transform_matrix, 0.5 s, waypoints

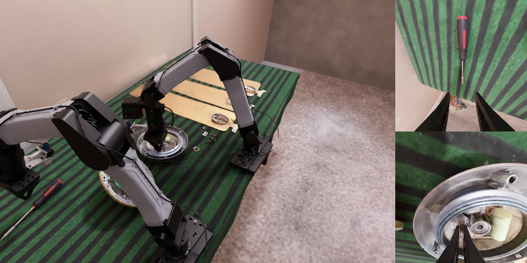R 287 -32 38, -1 0 -100, 37 -93 0, 9. L 418 386 123, 27 10 -96, -94 -18 -29, 45. Camera -240 488 700, 43 -65 -63, -83 -56 0
right matrix: 0.928 0.372 -0.006 0.287 0.372 -0.928 0.000 -0.032 -0.005 -0.002 -1.000 0.038; gripper: 0.009
left matrix: 0.197 -0.942 0.272 0.418 -0.979 -0.177 0.099 0.386 -0.045 -0.286 -0.957 0.123; gripper: 0.045

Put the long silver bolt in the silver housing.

right matrix: 0.929 0.370 -0.024 0.283 0.370 -0.929 -0.013 -0.035 -0.027 0.004 -1.000 0.030; gripper: 0.024
left matrix: 0.198 -0.942 0.272 0.418 -0.979 -0.177 0.099 0.386 -0.045 -0.286 -0.957 0.123
